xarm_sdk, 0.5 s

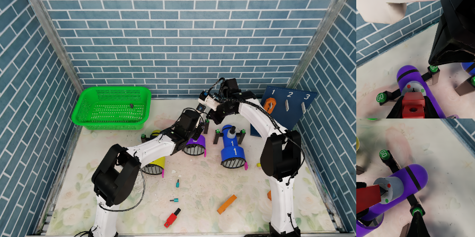R 507 -100 133, 32 47 -82, 83 -56 0, 0. L 466 -35 144, 78 -35 -52, -51 -84 -19, 24. Camera -106 45 886, 63 0 -78, -1 -100 0
right.set_servo_cartesian([507.4, -100.2, 133.2, 179.9, -34.8, 56.2])
right.set_gripper_position(0)
left.set_servo_cartesian([466.1, -35.3, 144.5, -159.9, -56.3, -48.0])
left.set_gripper_position(213)

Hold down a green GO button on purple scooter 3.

right.set_servo_cartesian([507.5, -100.4, 133.3, 179.8, -34.8, 56.2])
left.set_servo_cartesian([466.7, -34.1, 143.3, -150.2, -47.0, -80.5])
left.set_gripper_position(0)
